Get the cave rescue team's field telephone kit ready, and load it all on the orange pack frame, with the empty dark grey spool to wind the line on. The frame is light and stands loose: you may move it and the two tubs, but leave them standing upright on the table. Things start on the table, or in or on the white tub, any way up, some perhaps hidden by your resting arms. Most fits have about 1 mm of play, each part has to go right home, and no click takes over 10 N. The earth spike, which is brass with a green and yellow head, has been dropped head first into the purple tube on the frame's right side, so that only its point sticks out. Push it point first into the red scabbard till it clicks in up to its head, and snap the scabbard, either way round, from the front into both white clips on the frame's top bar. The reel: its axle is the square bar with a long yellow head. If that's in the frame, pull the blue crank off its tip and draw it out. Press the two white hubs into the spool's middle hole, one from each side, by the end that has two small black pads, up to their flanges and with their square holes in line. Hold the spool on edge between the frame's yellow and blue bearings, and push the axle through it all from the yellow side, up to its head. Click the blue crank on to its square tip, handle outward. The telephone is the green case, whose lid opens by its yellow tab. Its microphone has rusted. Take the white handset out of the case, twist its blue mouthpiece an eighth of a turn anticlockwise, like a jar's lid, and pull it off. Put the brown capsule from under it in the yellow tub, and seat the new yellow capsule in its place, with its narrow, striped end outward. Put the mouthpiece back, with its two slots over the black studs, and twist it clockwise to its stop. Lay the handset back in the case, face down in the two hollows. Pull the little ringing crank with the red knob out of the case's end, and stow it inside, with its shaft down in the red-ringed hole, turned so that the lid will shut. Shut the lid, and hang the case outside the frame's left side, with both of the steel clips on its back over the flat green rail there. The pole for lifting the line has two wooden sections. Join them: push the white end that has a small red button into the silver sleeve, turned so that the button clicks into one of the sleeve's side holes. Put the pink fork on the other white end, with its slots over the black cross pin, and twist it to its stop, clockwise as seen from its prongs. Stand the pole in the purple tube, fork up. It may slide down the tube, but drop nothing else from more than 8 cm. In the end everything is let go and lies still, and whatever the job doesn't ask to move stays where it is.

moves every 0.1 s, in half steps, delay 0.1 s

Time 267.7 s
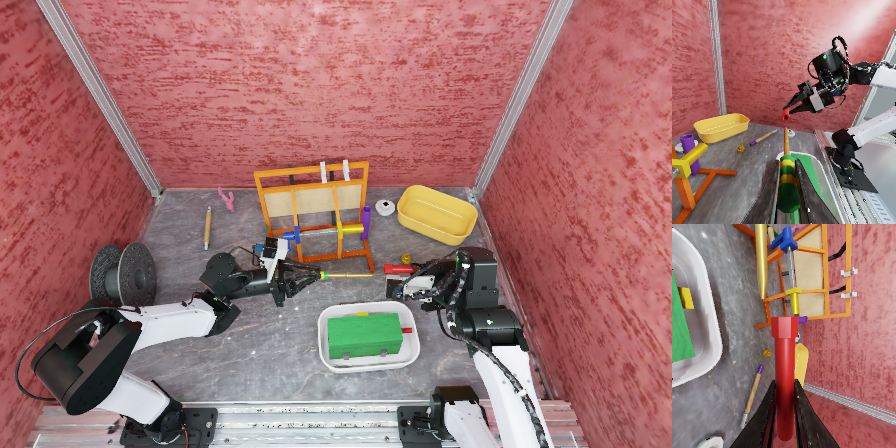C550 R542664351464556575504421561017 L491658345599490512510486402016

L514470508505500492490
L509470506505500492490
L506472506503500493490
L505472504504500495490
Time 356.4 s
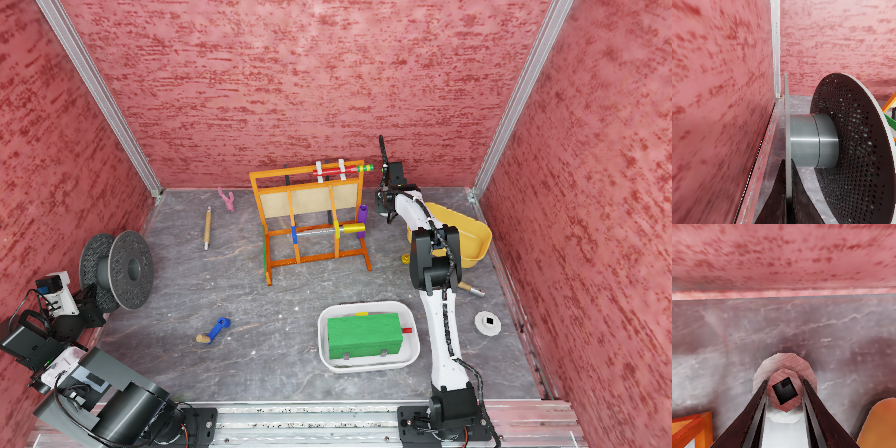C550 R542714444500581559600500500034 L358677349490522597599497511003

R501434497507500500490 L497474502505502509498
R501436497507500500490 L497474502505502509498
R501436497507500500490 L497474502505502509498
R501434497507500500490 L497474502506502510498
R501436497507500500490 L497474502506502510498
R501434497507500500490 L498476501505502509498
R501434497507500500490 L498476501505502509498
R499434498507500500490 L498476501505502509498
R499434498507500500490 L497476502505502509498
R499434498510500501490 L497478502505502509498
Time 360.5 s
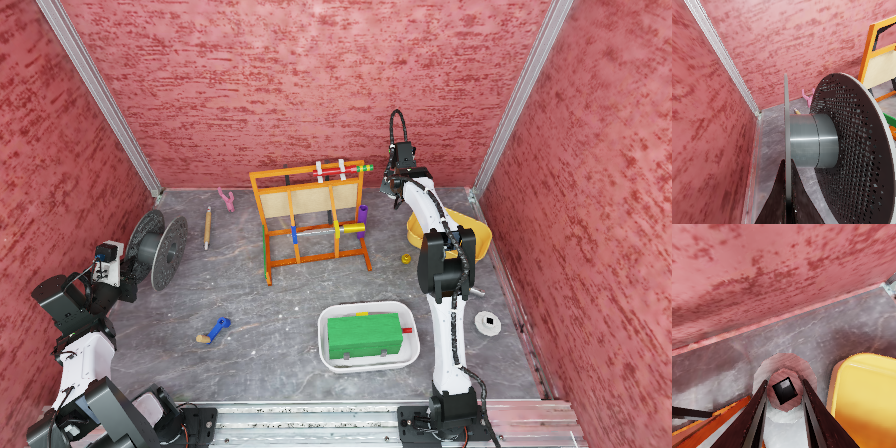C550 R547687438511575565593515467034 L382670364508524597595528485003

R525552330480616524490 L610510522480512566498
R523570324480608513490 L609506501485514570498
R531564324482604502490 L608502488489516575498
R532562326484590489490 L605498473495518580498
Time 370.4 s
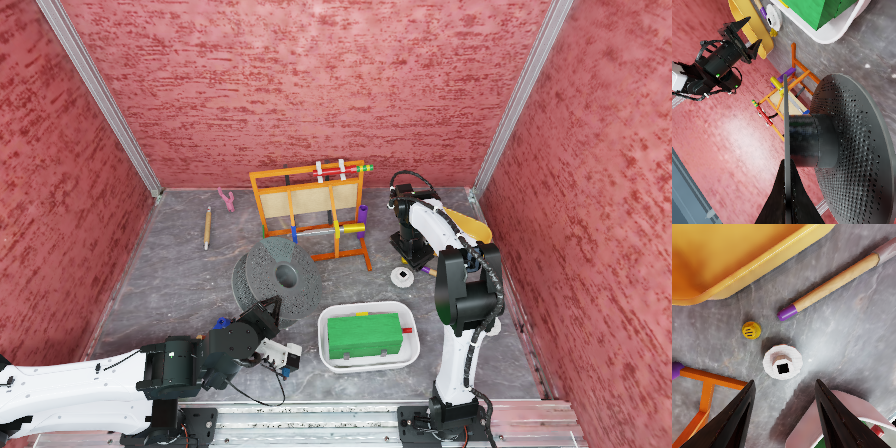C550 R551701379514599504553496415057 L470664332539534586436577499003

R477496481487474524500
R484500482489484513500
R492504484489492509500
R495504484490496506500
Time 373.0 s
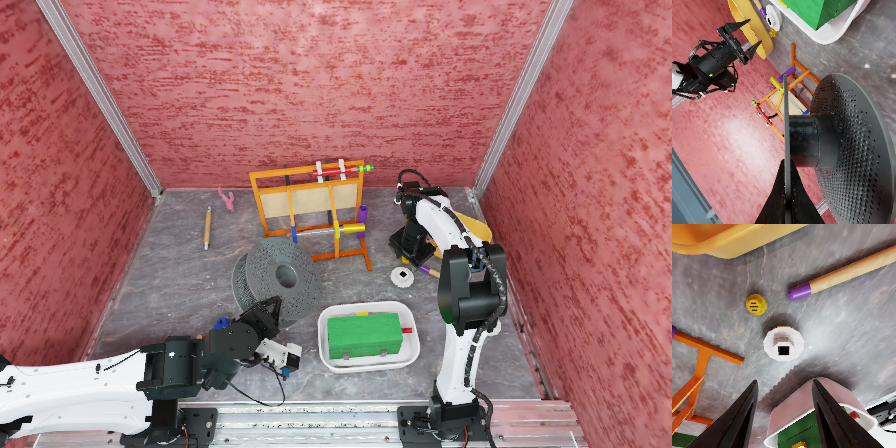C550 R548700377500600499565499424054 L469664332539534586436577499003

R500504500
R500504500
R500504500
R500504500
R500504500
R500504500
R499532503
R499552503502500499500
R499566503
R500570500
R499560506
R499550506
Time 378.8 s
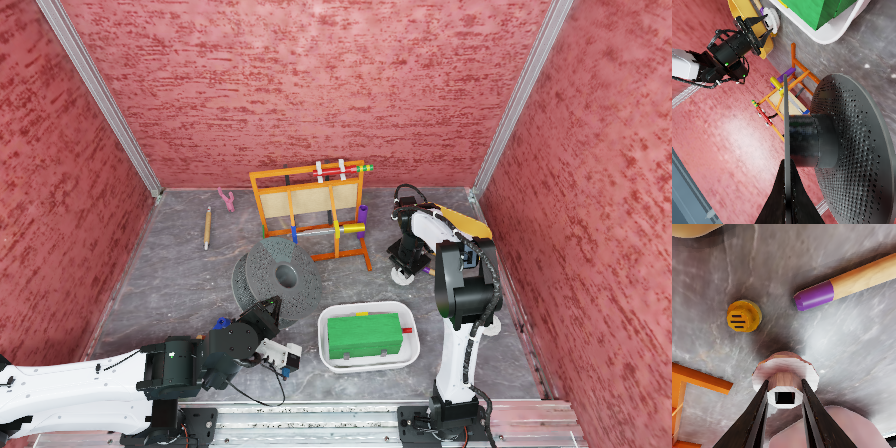C550 R548713378500600499565499424031 L469664332539534586436577499003

R502428492
R502440492
R502454492
R503464493
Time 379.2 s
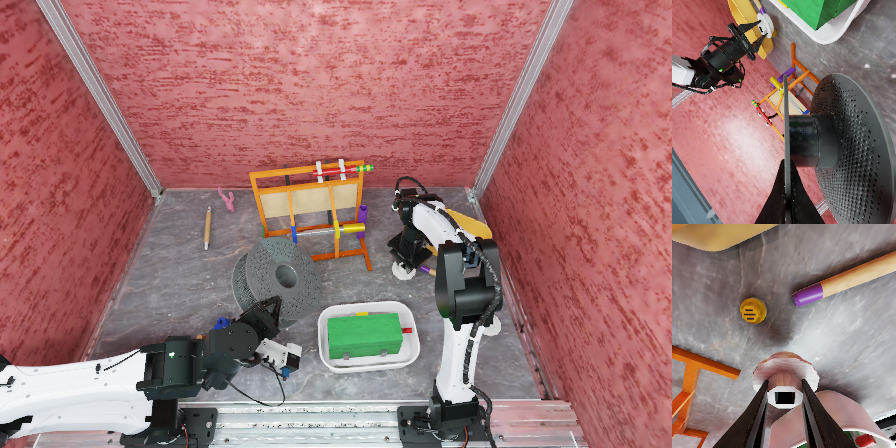C550 R548707378500600497565498424031 L469664332539534586436577499003

R502470496
R502470499507500500490
R501470502509500499490
R499470503509500499490
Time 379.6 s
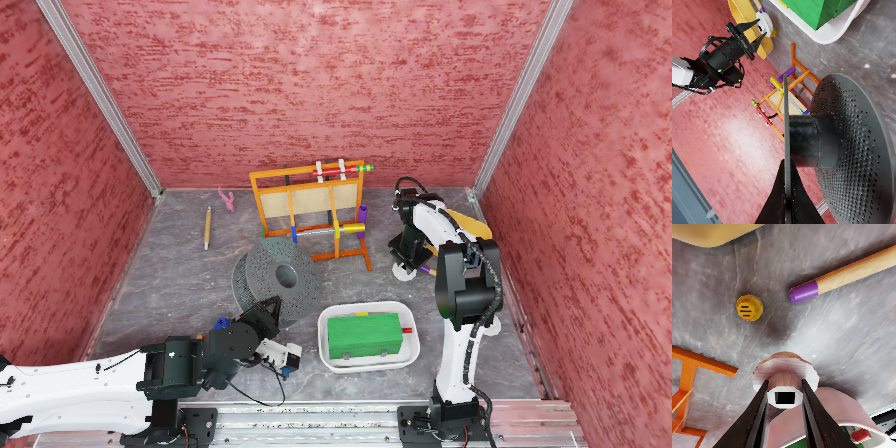C550 R548707377500600496565497424031 L469664332539534586436577499003

R501472502507500500490
R501474502507500500490
R501474502507500500490
R499474503507500500490
R501474502507500500490
R501474502507500500490
R501474502507500500490
R499474503507498500490
R499474503507498500490
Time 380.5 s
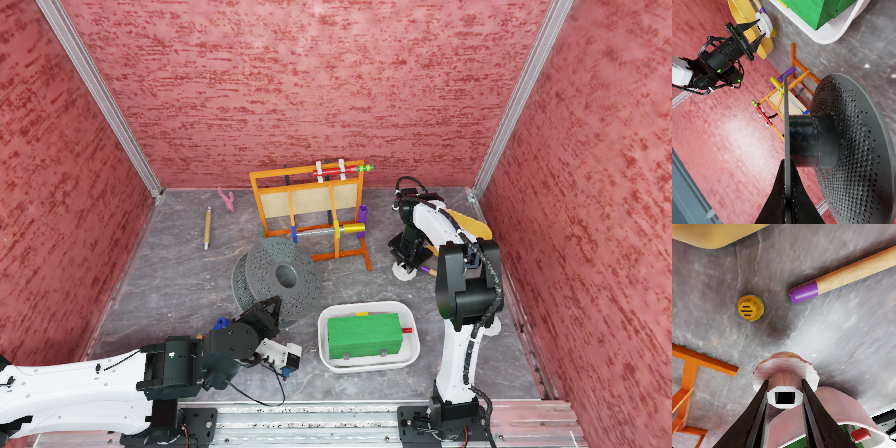C550 R548706377500600497565498424031 L469664332539534586436577499003

R498478501506498499490
R500482500
R501484502
R503482501
R503482501
R503482501
R503484501
R503482501
R503484501
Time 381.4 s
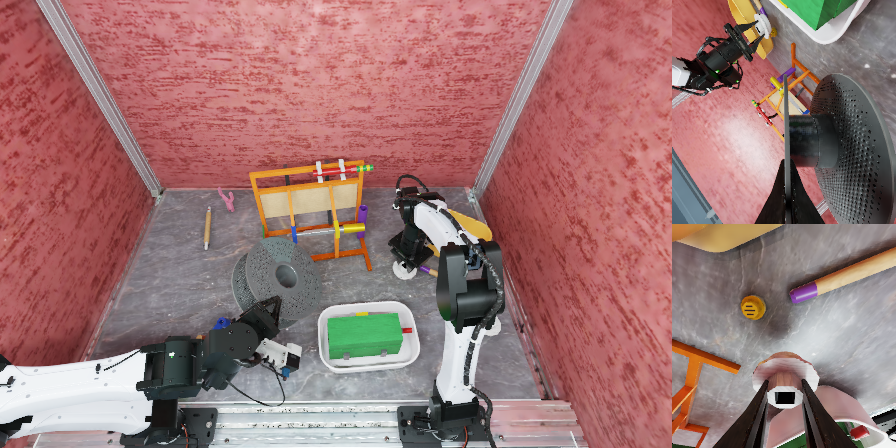C550 R548705377500600498565499424031 L469664332539534586436577499003

R503488501
R501488502
R501488502
R501488502
R502488503
R502488503
R502490503
R502490503
R502490503
R501490502
R499490503
R465468505508500509490
R431446507510500517490
R389418502515498528490
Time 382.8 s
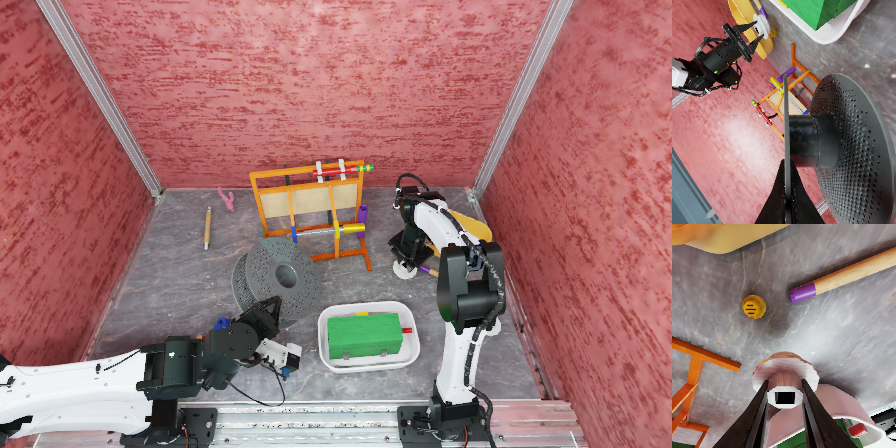C550 R547703377500600499566500425031 L469664332539534586436577499003

R360400494516498537490
R353392475510498543490
R356392464505500546490
R362394451500500547490
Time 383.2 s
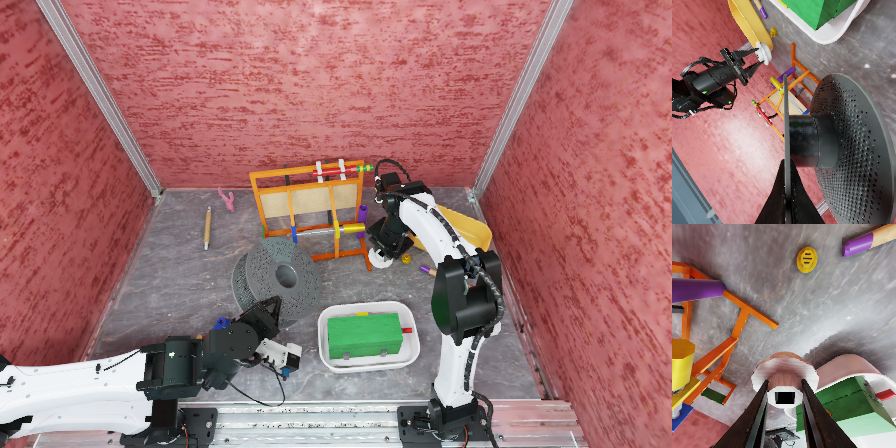C550 R527689377485598508568517429031 L469664332539534586436577499003

R366394442498498546490
R370390430494496548490
R376386424493494549490
R385386411490492548490
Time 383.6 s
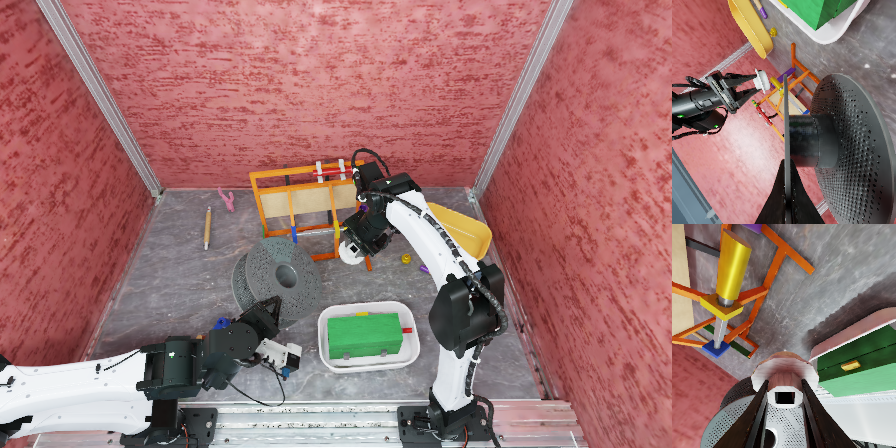C550 R507673369466593509566531432031 L469664332539534586436577499003

R392384404486490546490
R406396408486490542490
R418408412485490537490
R434448435486494530490
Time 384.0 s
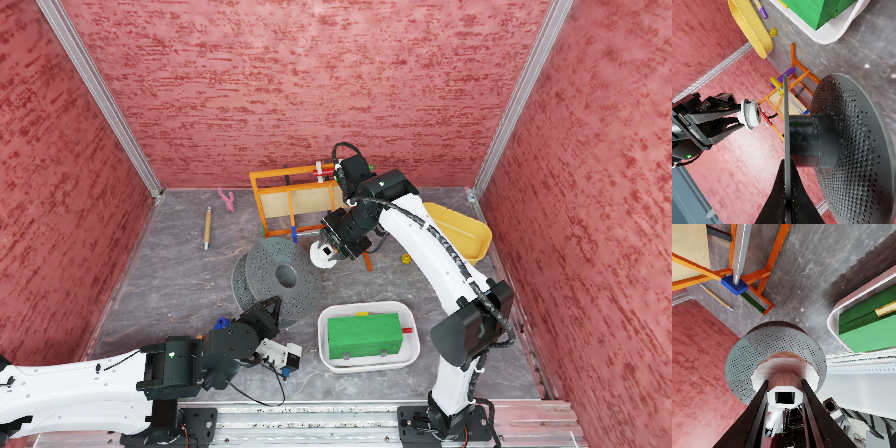C550 R491656356448585504563541435031 L469664332539534586436577499003

R442478456489496523490
R447506479492498517490
R449526494494498513490
R459520502497500511490
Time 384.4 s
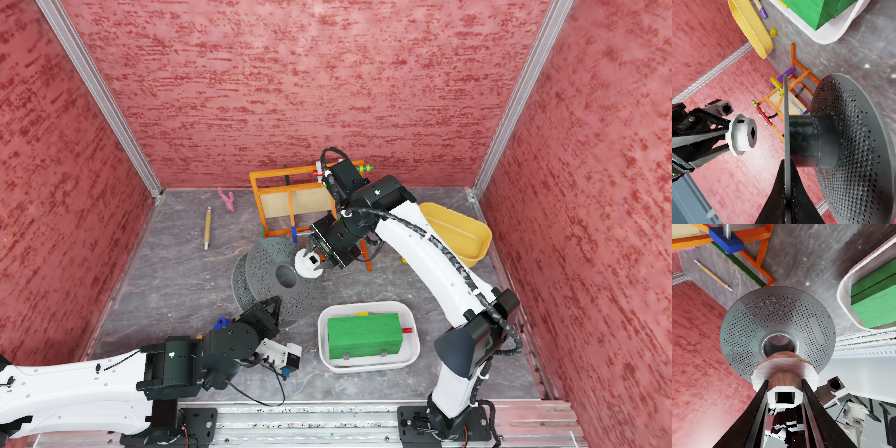C550 R485654348442582498562542434031 L469664332539534586436577499003

R468508505500500512490
R475498508502500511490
R478496506502498511490
R480498503501498509490
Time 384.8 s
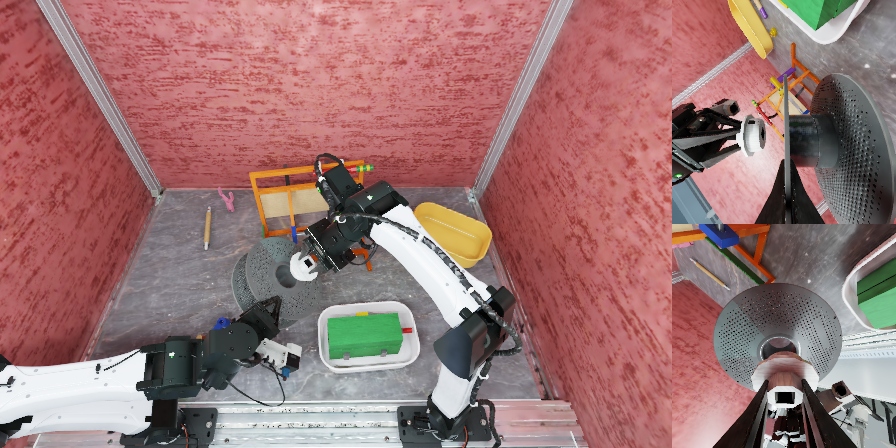C550 R483656348442581498561542433031 L469664332539534586436577499003

R480498503501498509490
R482498502501498509490
R482498502501498509490
R482498502501498509490
R482498502501498509490
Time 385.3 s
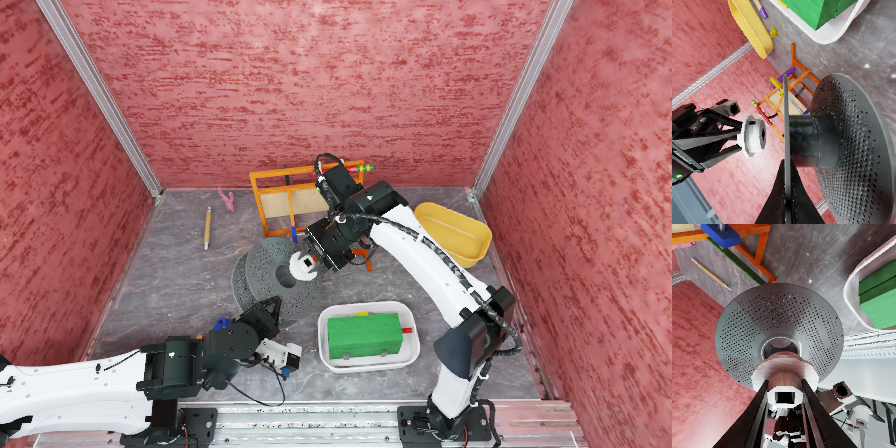C550 R482656348441581499561543433031 L469664332539534586436577499003

R484498500500498507490
R484498500500498507490
R484498500500498507490
R484498500500498507490
R484498500500496507490
R484498500500496507490
R488500500500498507490
R489502502
R491502501
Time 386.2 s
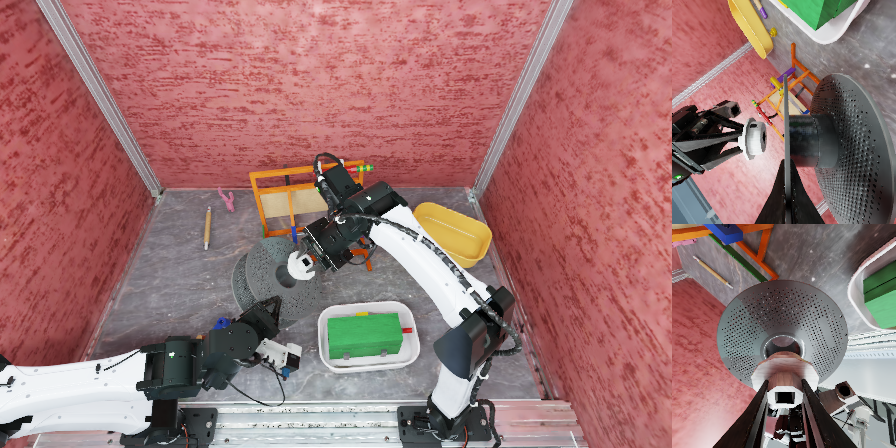C550 R481656348440580499560544433031 L469664332539534586436577499003

R491498501
R493496500
R493498500
R493498500
R493498500
R493498500
R494498499
R494498499
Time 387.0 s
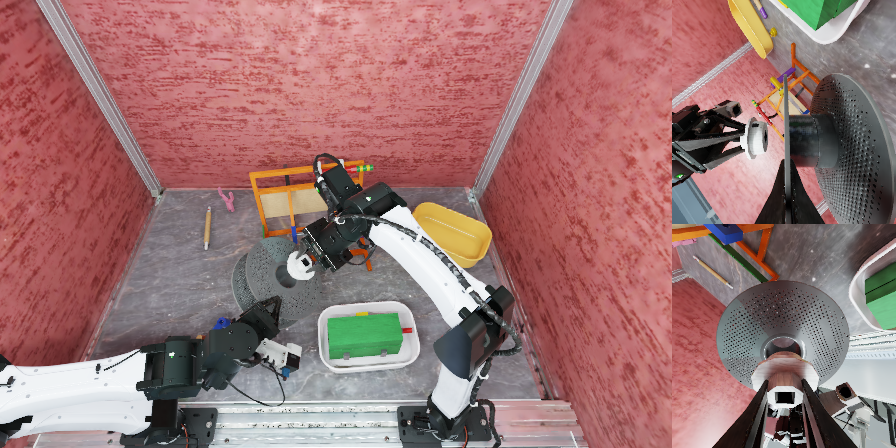C550 R481656349440580499560544433032 L469664332539534586436577499003

R494498499
R494496499
R496496500
R494496499
R494496499
R497496499
R497496499
R496496500
R496498500
R492504498
R487510498
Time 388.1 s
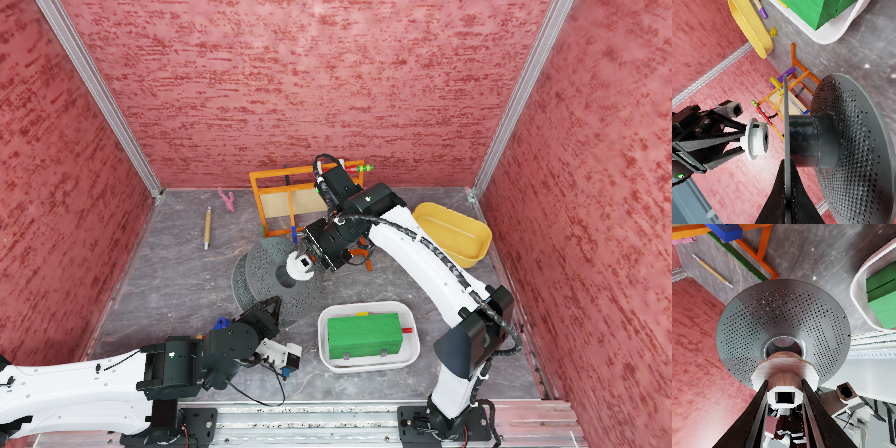C550 R481656349439579498560544433032 L469664332539534586436577499003

R483514496499498506490
R483512499500500507490
R484506500501500506490
R484502500502500508490
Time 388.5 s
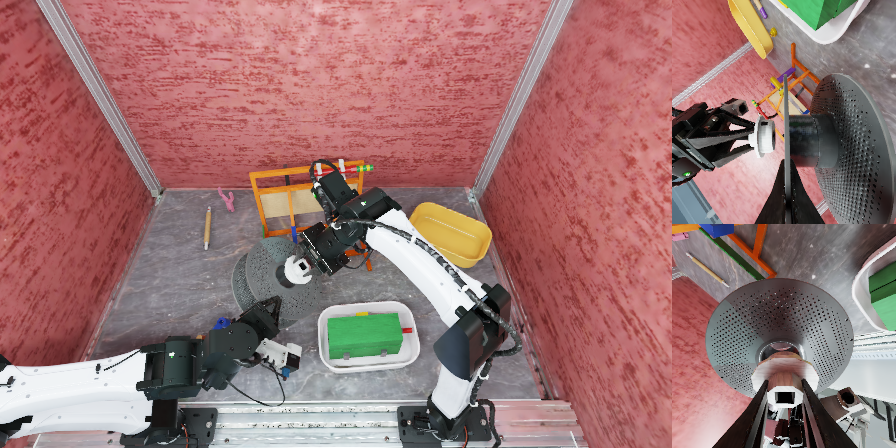C550 R479659348439579497560543433032 L469664332539534586436577499003

R483500499502500508490
R486504499502500508490
R488500500501500506490
R491494501501500506490
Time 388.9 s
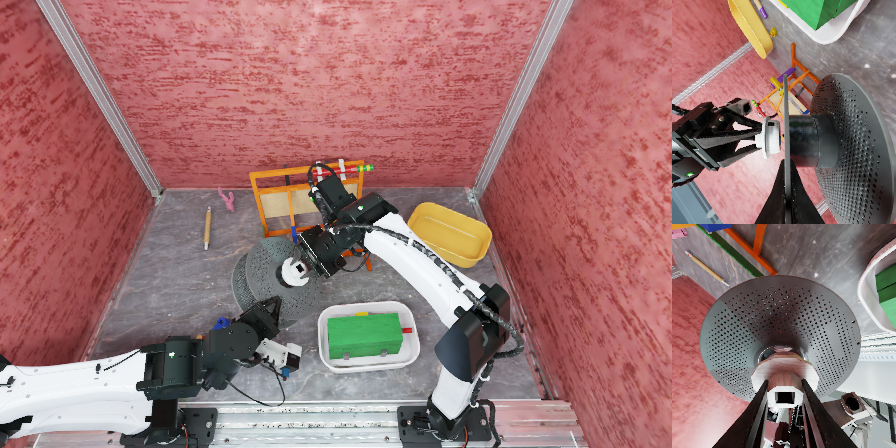C550 R478661348438579497559544432032 L469664332539534586436577499003

R494492501501500506490
R494492499
R496494498
R496494498
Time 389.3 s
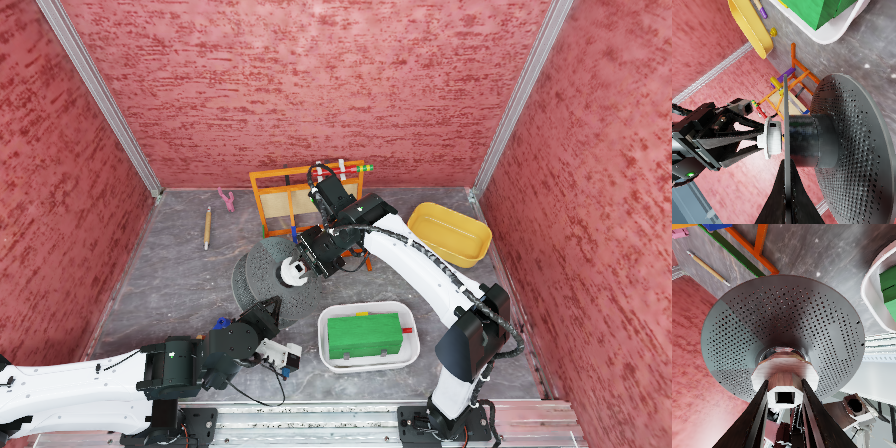C550 R477661348437578498558545432032 L469664332539534586436577499003

R496494498
R496494498
R496494498
R496494498
R496494498
R496494498
R497494499
R499496498
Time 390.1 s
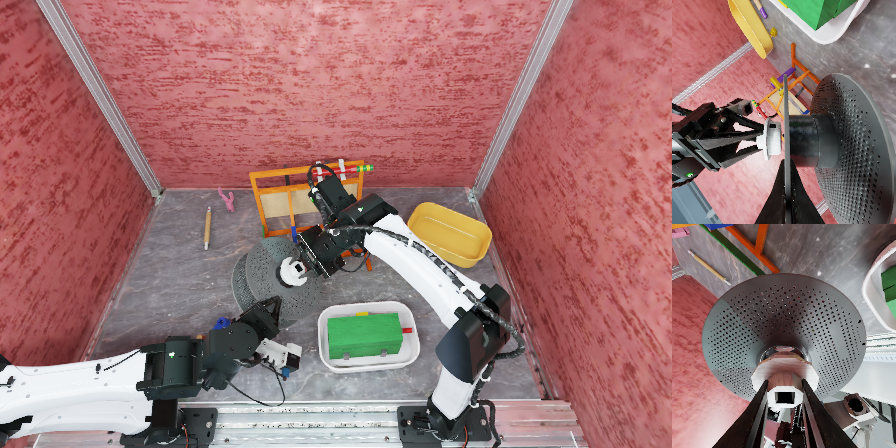C550 R477661348437577498558545432032 L469664332539534586436577499003

R499496498
R499496498
R499496498
R499496498
R497496499
R497496499
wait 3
R496504500
R491510501
R490510499
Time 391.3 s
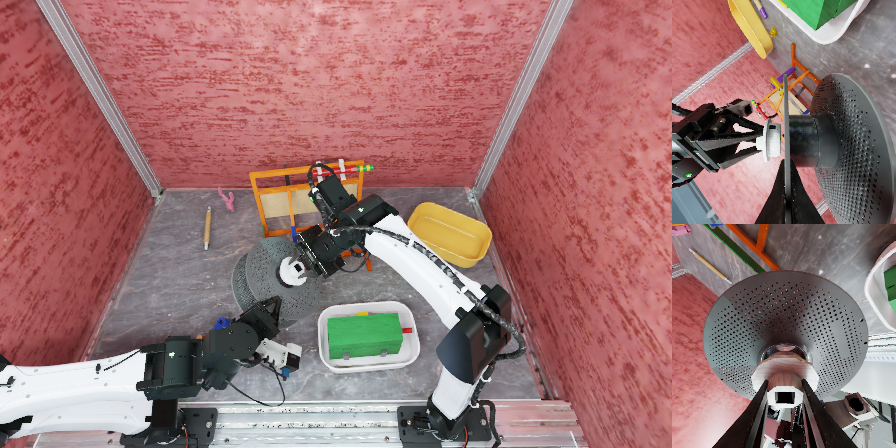C550 R477661348436577498558546433032 L469664332539534586436577499003

R490510499
R490510504
R490514504
R489516505
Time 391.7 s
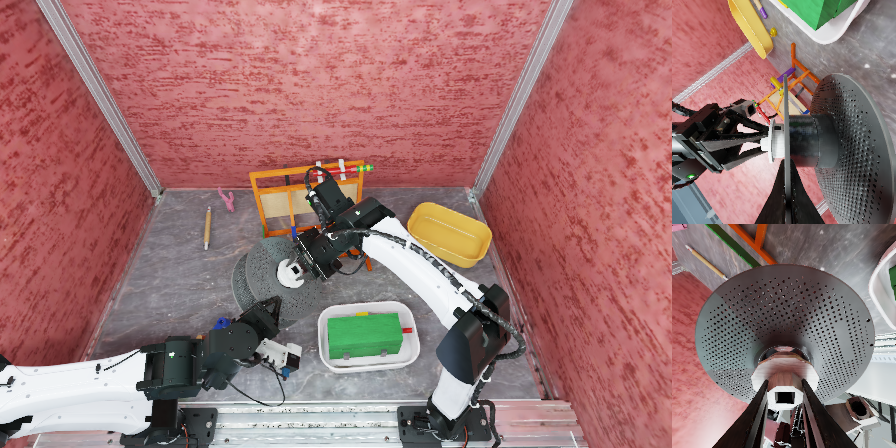C550 R475662347436577497558546433032 L469664332539534586436577499003

R490514504
R493510504
R495508503
R496508500
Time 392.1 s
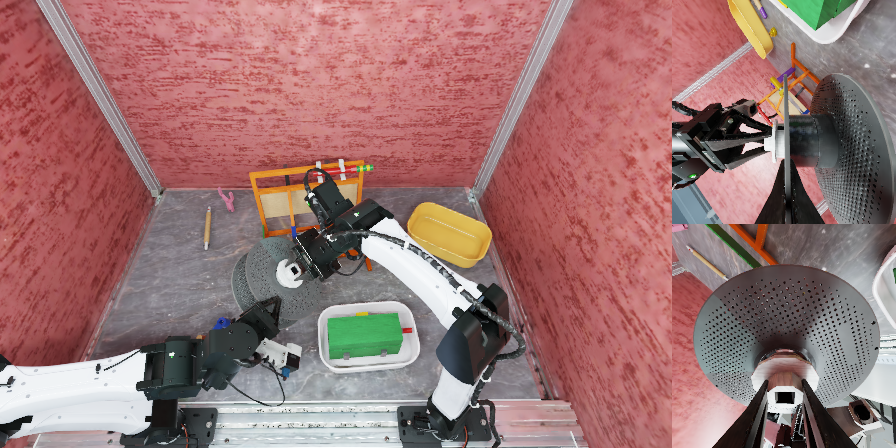C550 R475663348435576498557547433032 L469664332539534586436577499003

R497508502
R497508502
R496508500
R496508500
R497508502
R497508502
R496508500
R497508502
R496508500
R491514501
R487518501
R484522500
R481522500
R486522499496498498490 L503494498500502496498
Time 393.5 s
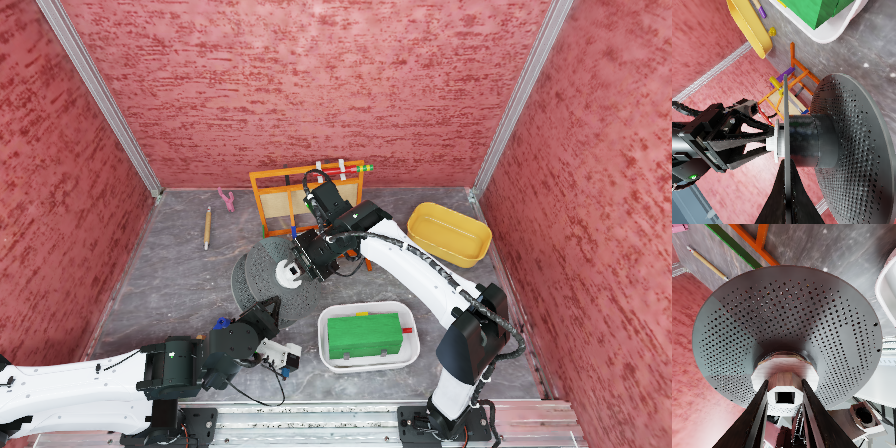C550 R474663348435576499557547433032 L469664332539534586436576499003

R490520499 L509488499499502491498
R490522499495498496490 L512482497500504488498
R489524497495498496490 L517476497501504486498
R489526497495498496490 L518472496502504485498
R489528497494498494490 L520468497503506482498
R489528497494498494490 L520468497503506482498
R489528497495496496490 L518468496503506482498
R489528497495496496490 L518468496503506482498
R489528497495498496490 L520468497503506482498
R489528497494496494490 L520468497503506482498
R489528497494498494490 L518468496503506482498
R489528497495498496490 L518468496503506482498
R489528497495496496490 L520468497503506482498
R489528497494496494490 L520468497503506482498
R489528497495498496490 L520466497503506482498
R489528497495498496490 L520466497503506482498
R489528497495496496490 L520466497503506482498
R489526497494496494490 L520466497503506482498
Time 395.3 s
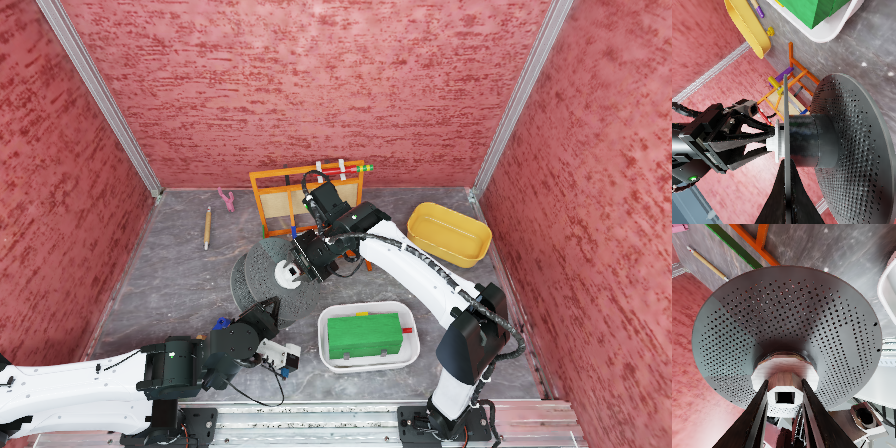C550 R473664348435576499557547433032 L469664332538534586435576498003

R489526497494496494490 L520466497503506482498
R489526497494496494490 L520468497503504482498
R489526497494496494490 L518468496501504483498
R489526497495496496490 L517470497501504483498
R489526497495498496490 L515472498502504485498
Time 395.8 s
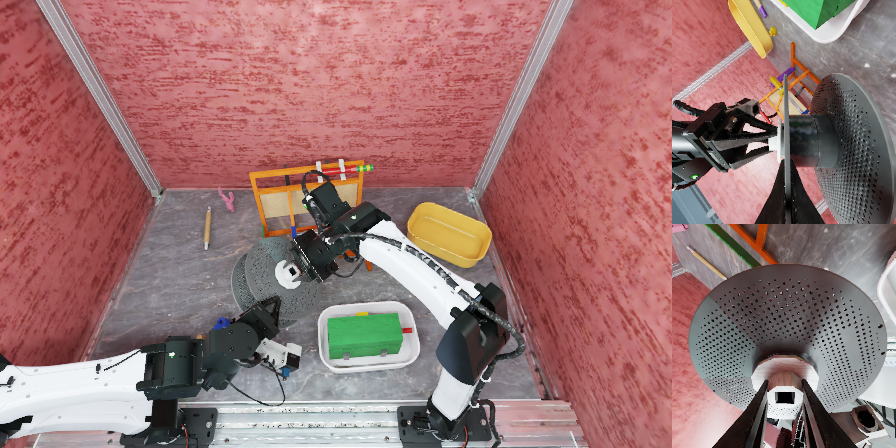C550 R473664348436576498557547433032 L470664332539534586437577499003

R493518497 L512476497502504487498
R494516499 L512474497502504487498
R494516499 L512474497502502487498
R494516499 L512474497502502487498
R494516499 L512474497502502487498
R494516499 L512474497502502487498
R494516499 L512474497502502487498
R494516499 L512474497502502487498
R494514499 L512474497502502487498
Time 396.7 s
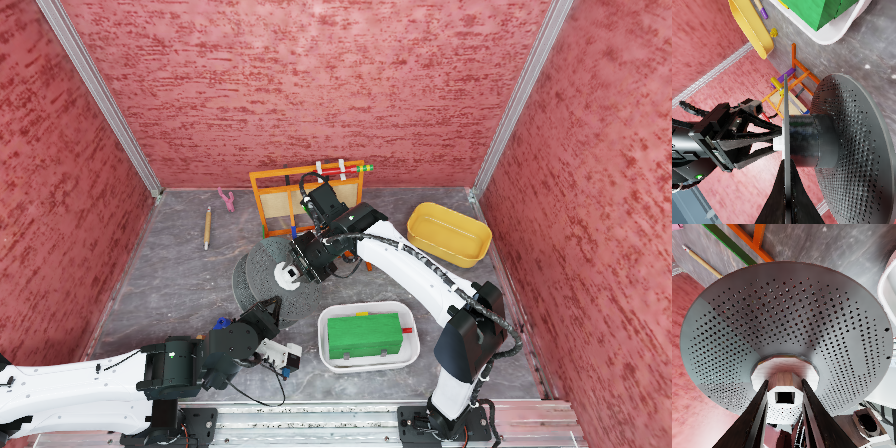C550 R473665348436577498558546433032 L470664332539534585436577499003

R494514499 L513472499503502486498
R496512498 L513472499503502486498
R497512499 L513474499502502487498
R496512500 L513472499502502487498
R494512499 L513472499502502487498
R494512499 L513472499502502487498
R496512498 L513472499502502487498
R496512498 L512472500503502486498
R496512498 L512472500502502487498
R497512499 L512472500502502487498
R496510498503492498490 L511478498503502489498
R499508498509488499490 L509482499502502492498
R498510497511484498490 L511478498503502489498
R498514497512480497490 L513472499503504486498
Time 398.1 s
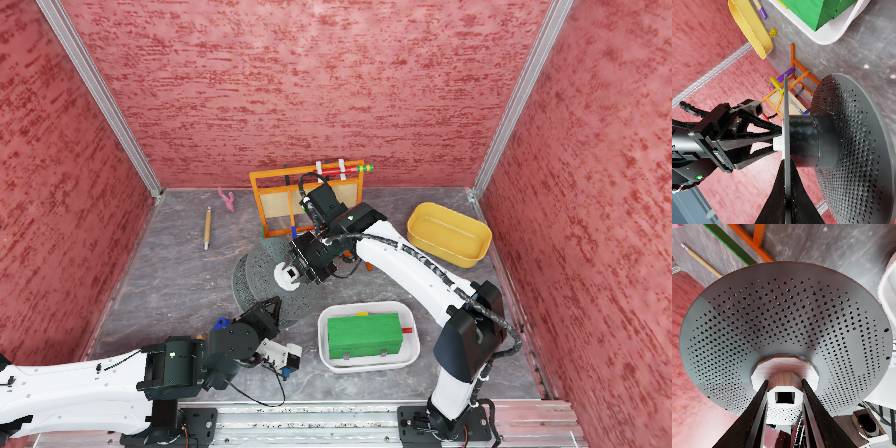C550 R473666348436577498559547434032 L470664332539534586436577499003

R498516497512480497490 L517466497504504483498
R498516497511482498490 L517464497504504483498
R498516497508486498490 L517466497504504483498
R498516497505488497490 L517466497504504483498
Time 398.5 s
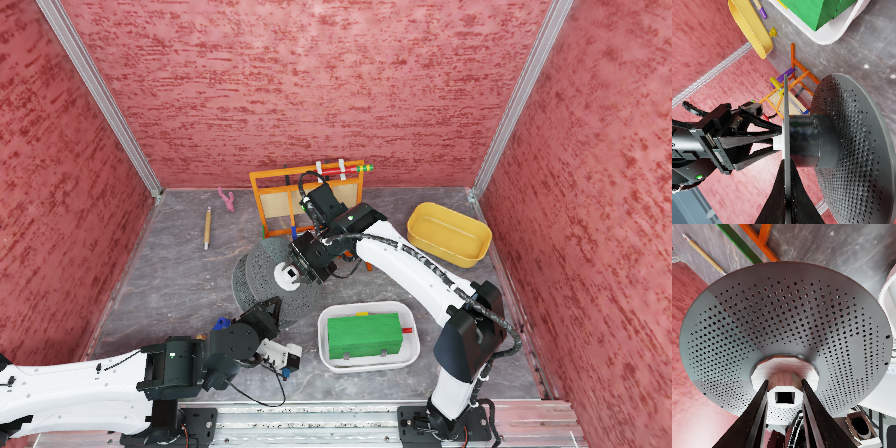C550 R473666348436577498562550439032 L470664332539534586436577499003

R498516497502490496490 L516466500504504483498
R498516497502492496490 L516466500504504483498
R496516498502492496490 L517466497504504483498
R498516497501494497490 L517466497503504482498
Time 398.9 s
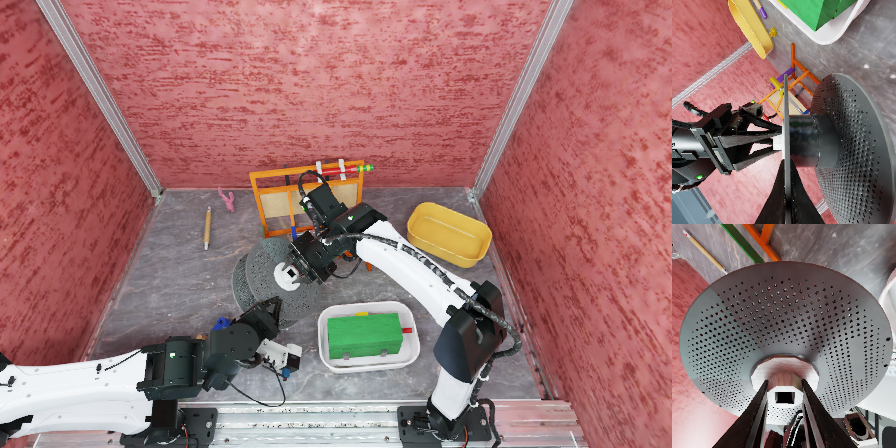C550 R473666348436577498563550441032 L470664332539534586436577499003

R498516497501494497490 L516466500504504483498
R498516497501494497490 L516466500504504483498
R498516497501494497490 L516466500504504483498
R498516497501494497490 L516466500504504483498
R496516498501494497490 L518466498504504483498
R498516497501494497490 L516466500504504483498
R498516497501494497490 L516466500503504482498
R498516497501494497490 L515466498503504482498
R498516497501494497490 L516466500503504482498
R498516497501494497490 L516466500504504483498
R498516497501494497490 L516466500504504483498
R498516497501494497490 L516466500504504483498
R498516497501494497490 L516466500503504482498
R499508498501496497523 L513474499502504487498
R500500500500500500523 L509482499502502492498
R500502500500500500516 L503490501501500494498
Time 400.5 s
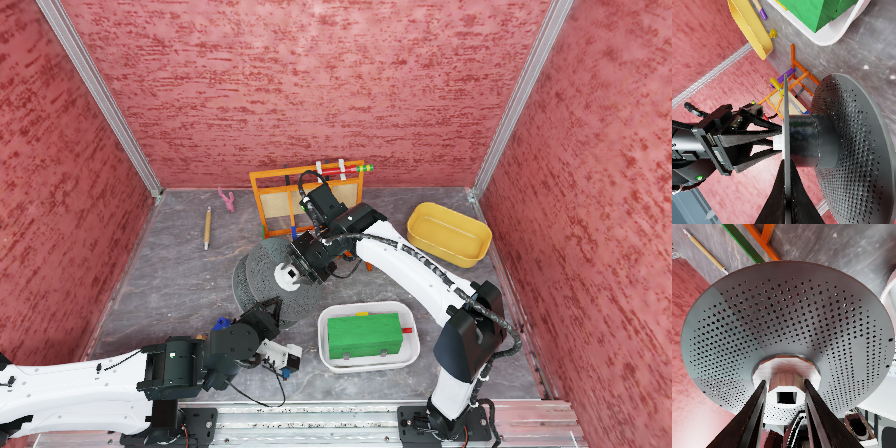C550 R472665348436577498563551441045 L470664332540535585436577499003

L496496505502496499498
R509490499 L494496506
R516476500 L494494506
R528456499 L496494505
R536438501 L494496506
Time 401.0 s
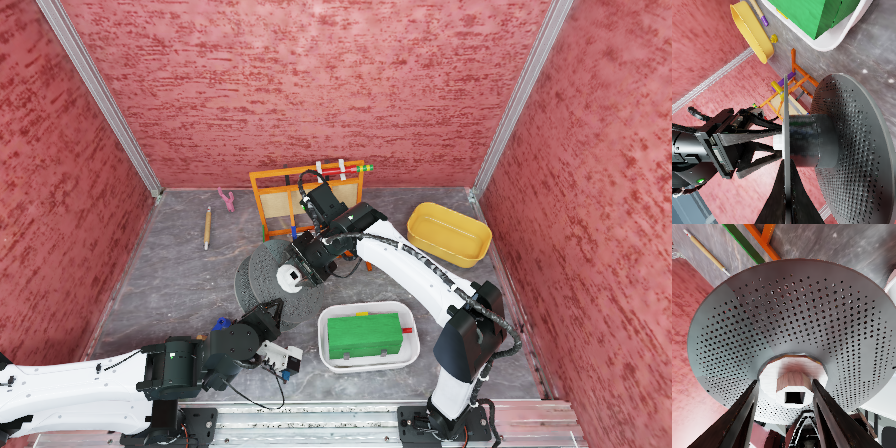C550 R473664348436577498563550441053 L471664331542535584436577500003

R554450519507498496500 L490506506501494502498
R569470535514496492500 L485522507500494507498
R596508561523492481500 L480536505499494514498
R623536586534492472500 L474544507498492520498
